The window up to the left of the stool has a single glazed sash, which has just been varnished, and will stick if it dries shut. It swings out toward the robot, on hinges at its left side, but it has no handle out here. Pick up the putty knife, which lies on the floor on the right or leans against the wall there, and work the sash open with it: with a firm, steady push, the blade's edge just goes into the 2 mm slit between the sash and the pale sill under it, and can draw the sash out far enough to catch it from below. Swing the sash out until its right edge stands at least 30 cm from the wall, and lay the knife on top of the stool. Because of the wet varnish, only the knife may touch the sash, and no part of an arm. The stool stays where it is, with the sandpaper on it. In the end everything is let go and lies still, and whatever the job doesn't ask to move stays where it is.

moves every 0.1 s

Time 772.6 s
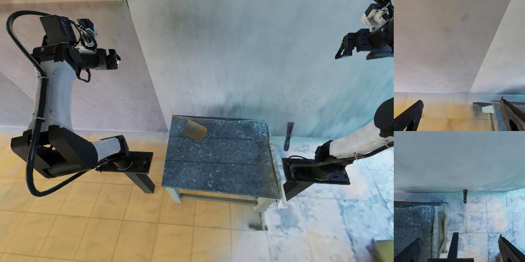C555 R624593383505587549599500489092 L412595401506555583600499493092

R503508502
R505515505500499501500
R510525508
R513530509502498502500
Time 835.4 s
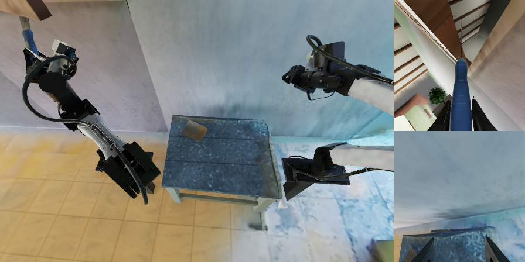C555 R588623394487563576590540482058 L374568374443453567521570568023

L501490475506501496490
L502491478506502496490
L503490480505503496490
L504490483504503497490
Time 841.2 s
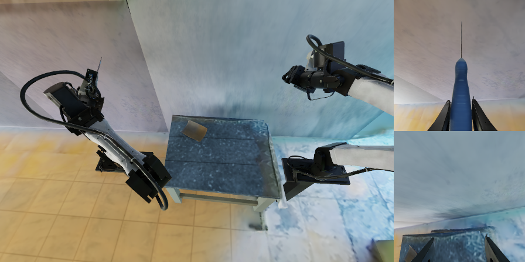C555 R588623394487563576590540482058 L395612381477526594584554505023

L527524507490515499490
L523520506491513499490
L524522505491514499490
L527527504489515498490
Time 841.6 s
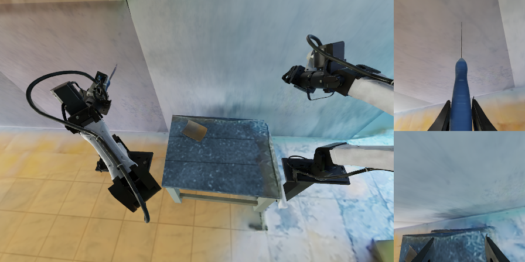C555 R588623394487563576590540482058 L402618382489535593585552490023

L523522503491513499490
L525524502490514498490
L529529501488516497490
L524525501490514497490
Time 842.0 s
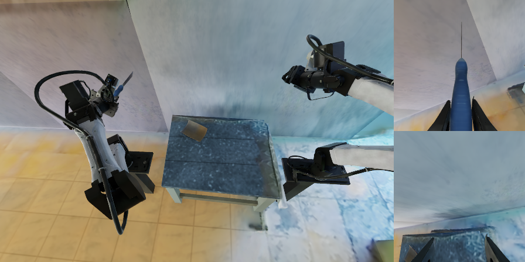C555 R588623394487563576590540482058 L411625384507547588584545469023

L525526499490514497490
L530531497488516496490
L526527497490514497490
L527530495488514496490
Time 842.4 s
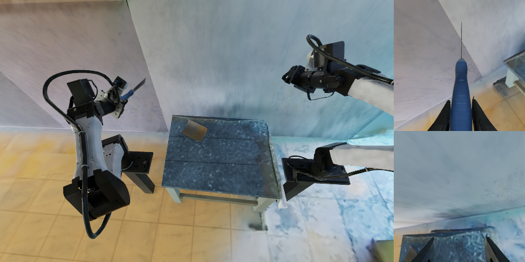C555 R588623394487563576590540482058 L419631384520555581580539454023

L531533493487516496490
L527530493488514496490
L528531491488514495490
L532532489487515495490
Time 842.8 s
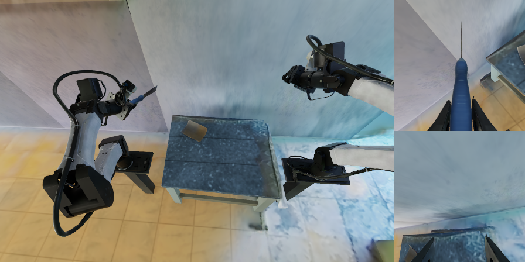C555 R588623394487563576590540482058 L427638383533563570572531438023

L528528490489513495490
L528527489488513495490
L532527488487514494490
L528525488489512494490
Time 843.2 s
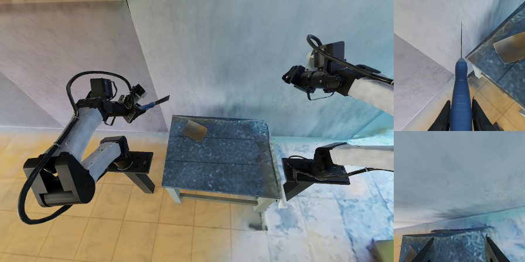C555 R588623394487563576590540482058 L436645381544570556563520425023

L529525484488512494490
L533525482487514493490
L529523483488512494490
L530524479486513493490
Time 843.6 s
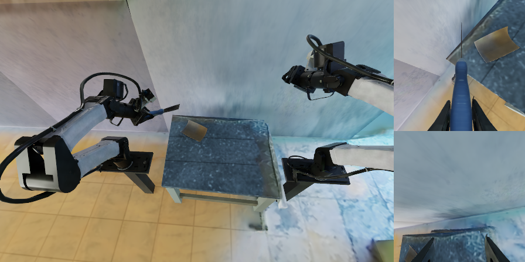C555 R588623394487563576590540482058 L444651378552574542554510416023

L534523476486514493490
L531518477488513493490
L531520472486513493490
L533520470485514492490
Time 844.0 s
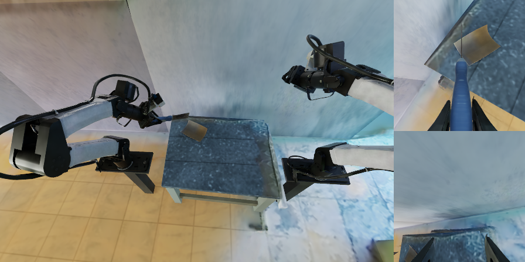C555 R588623394487563576590540482058 L453656374559577526542499409023

L530518472486513492490
L529518468485513492490
L532516465484514492490
L528514466485513493490
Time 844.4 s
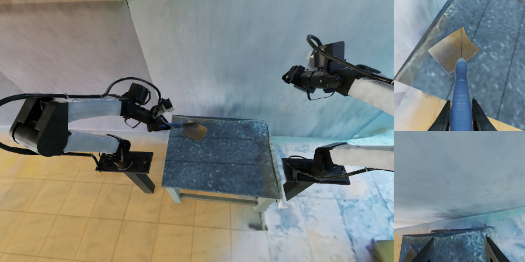C555 R588623394487563576590540482058 L463661368564576509528487405023

L527514463484513493490
L529513461484514493490
L525513462484513494490
L524512459483513494490
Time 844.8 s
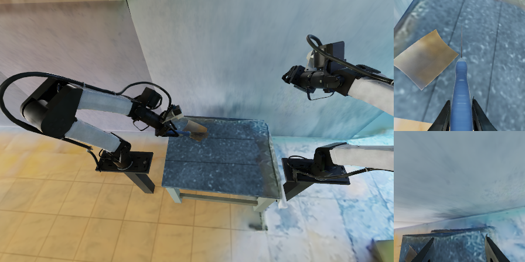C555 R588623394487563576590540482058 L472666360567574492515476404023

L525510458483514494490
L522508459483513494490
L522507459483513495490
L525505458483514494490
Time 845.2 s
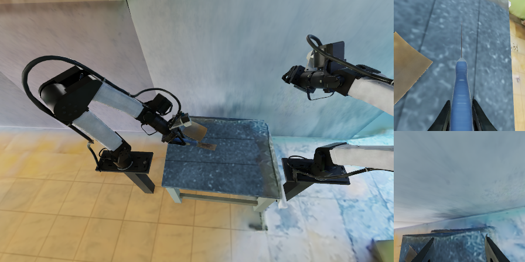C555 R588623394487563576590540482058 L480670351567570474501464407023

L522503461484513494490
L521504462484513494490
L520505463484513494490
L515503468486511495490
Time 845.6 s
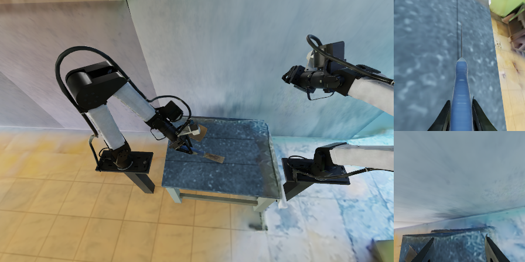C555 R588623394487563576590540482058 L487675342565564459489454412023

L509506473488508496490
L507508478490507496490
L503510480490506498490
L500509483491505498490
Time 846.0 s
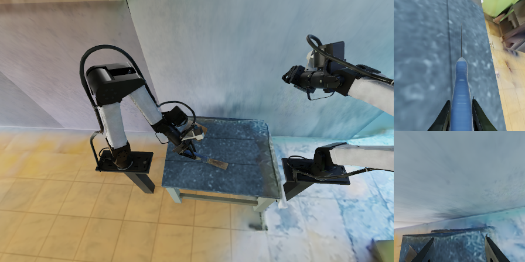C555 R588623394487563576590540482058 L491678338564560452483450415023

L498508486493504499490
L496509487494503500490
L494510488495503501490
L493510488496502502490
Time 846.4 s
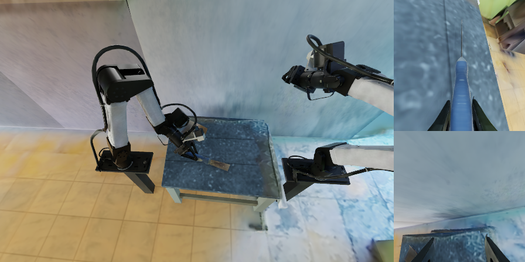C555 R588623394487563576590540482058 L492680337565556450480449417023

L492511489497502502490
L491513489497501503490
L490514490497501504490
L489512490497501505490
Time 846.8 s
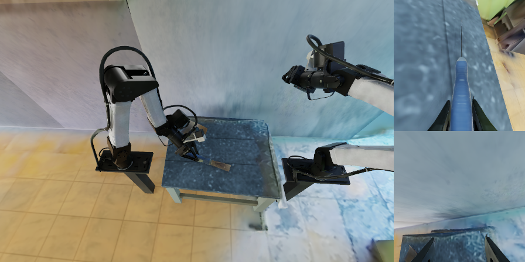C555 R588623394487563576590540482058 L493682337566555449478449417023

L488510490497500505490
L489509491497500505490
L488510491497500506490
L488509491497500506490
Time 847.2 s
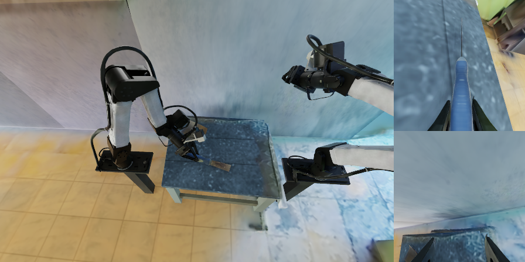C555 R588623394487563576590540482058 L493682337566554448478449417023

L488509491498500506490
L489509491498500505490
L490508492498501504490
L491506493498501504490
L493504495499501503490
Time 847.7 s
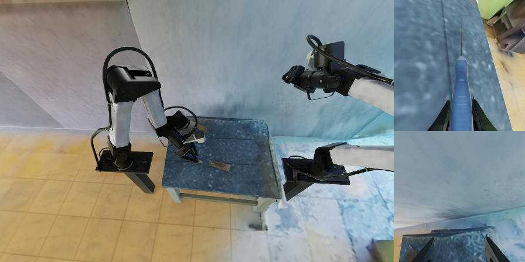C555 R588623394487563576590540482058 L492683336565555447478447418024

L495503496
L497501498
hold
hold
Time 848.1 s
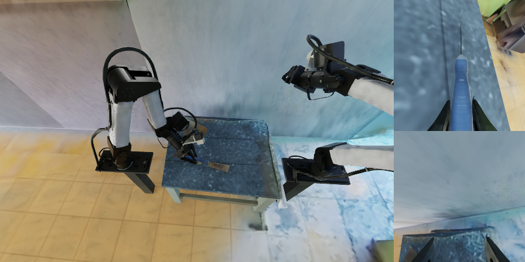C555 R588623394487563576590540482058 L491684335564556447479446419023

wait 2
L501499502
L501499502
L502499502
L502499502
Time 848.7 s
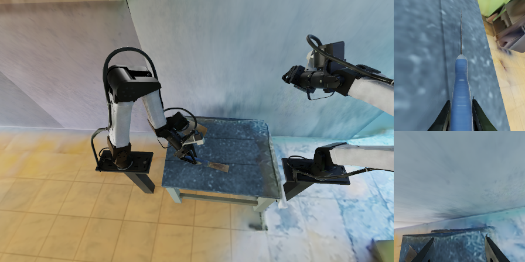C555 R588623394487563576590540482058 L491684335563556447479446419023

L501499502
hold
L501499500500500499514
L501499500500500499513
L501499500500500499511
L503498501
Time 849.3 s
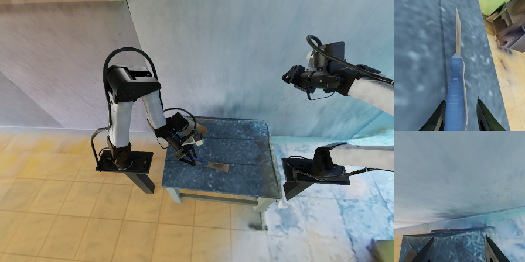C555 R588623394487563576590540482058 L490684334563556447480446419035

L502498501
L502498501
L503498501500499499511
L503498502500499499511
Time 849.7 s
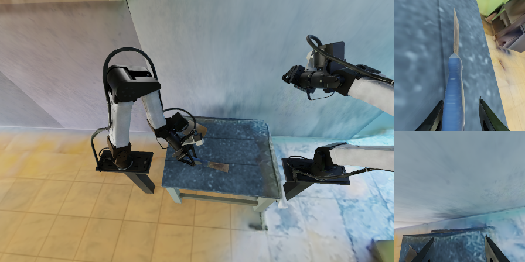C555 R588623394487563576590540482058 L489684334563555445479445419042

L503500503501499500506
L503501504
L504501505
L504501505
L504499505502499500507
L504498505502499500507
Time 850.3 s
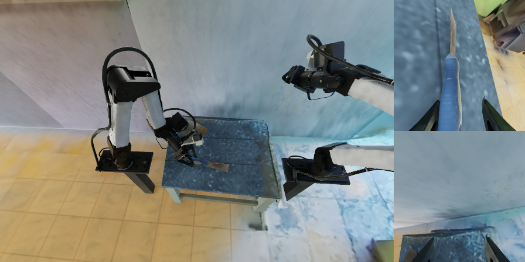C555 R588623394487563576590540482058 L489683333563554444478444420050

L501495509503498500505
L499491512503498500500
L494481516503499499500
L493471520504499496500
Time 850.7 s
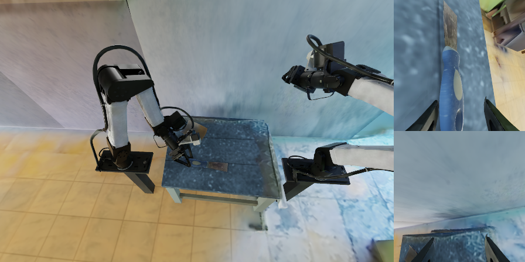C555 R588623394487563576590540482058 L483682333558559444486440422053

L498462524506500491506
L504455526507502486506
L507459525507503485500
L510463523507503484500
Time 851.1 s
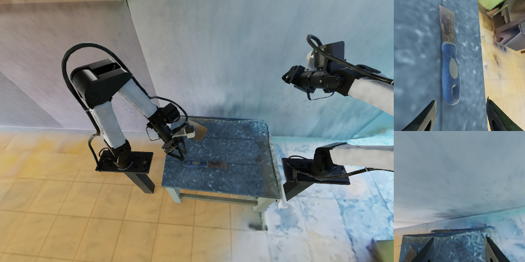C555 R588623394487563576590540482058 L478674338557561445488440421058

L513471517506503485500
L515477514505502486500
L516481511504501487500
L516482510502500488500
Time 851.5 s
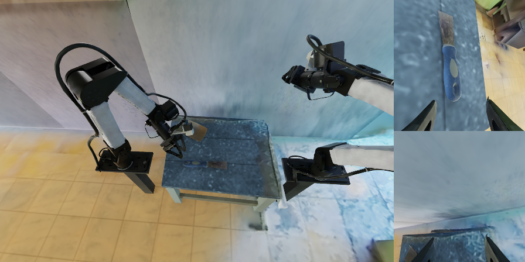C555 R588623394487563576590540482058 L478672339557561446485443419058

L516482510502500489500
L515482509501500489500
L513484508501500491500
L509489505500500493500
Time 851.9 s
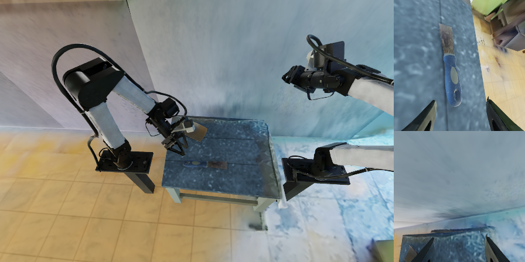C555 R588623394487563576590540482058 L480669341561558446481445419058

L505494502500500496500
L503498501
hold
hold
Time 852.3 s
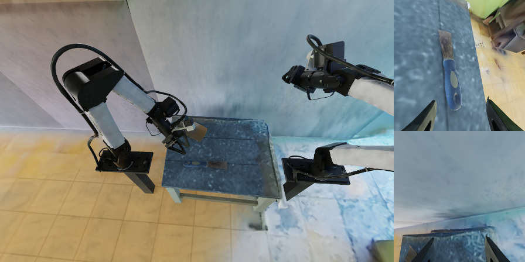C555 R588623394487563576590540482058 L481668341563556446479445419058

hold
hold
hold
hold
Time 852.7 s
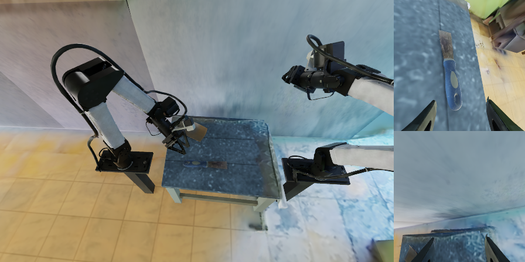C555 R588623394487563576590540482058 L481668341563556446479445419058

hold
hold
hold
hold
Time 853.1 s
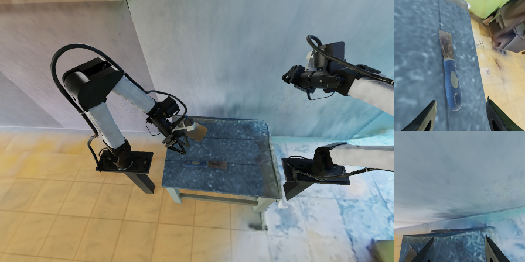C555 R588623394487563576590540482058 L481668341563556446479445419058

hold
hold
hold
hold
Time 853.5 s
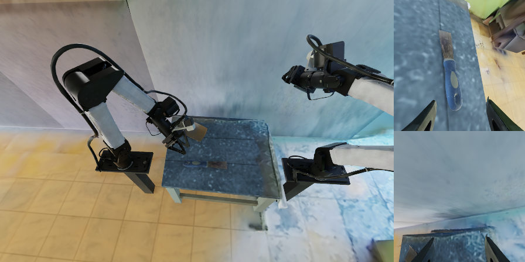C555 R588623394487563576590540482058 L481668341563556446479445419058

done
